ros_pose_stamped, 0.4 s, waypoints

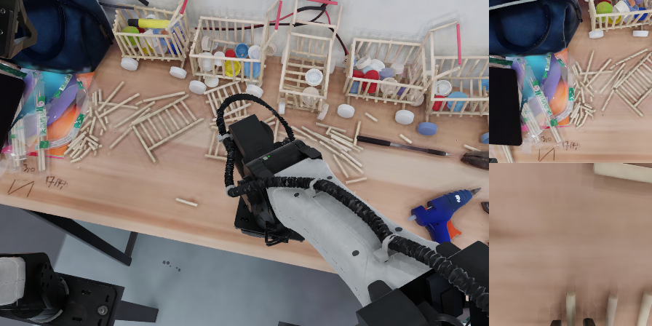R 179 -83 16, 0 0 -100, 0 -100 0, 13. L 274 279 293, 44 1 -90, 0 -100 -1, 94. Camera 20 -75 683, 36 7 -93, 20 -98 0
right_pose: {position: {x: 0.1788, y: -0.0833, z: 0.0161}, orientation: {x: -1.000, y: 0.000, z: -0.001, w: 0.001}}
right_gripper: {position: 0.0130}
left_pose: {position: {x: 0.2744, y: 0.2788, z: 0.2933}, orientation: {x: -0.974, y: -0.001, z: -0.227, w: 0.004}}
left_gripper: {position: 0.0940}

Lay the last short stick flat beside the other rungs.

right_pose: {position: {x: 0.1789, y: -0.0781, z: 0.0692}, orientation: {x: -1.000, y: -0.029, z: 0.000, w: -0.001}}
right_gripper: {position: 0.0122}
left_pose: {position: {x: 0.2743, y: 0.2788, z: 0.2934}, orientation: {x: -0.974, y: -0.001, z: -0.227, w: 0.003}}
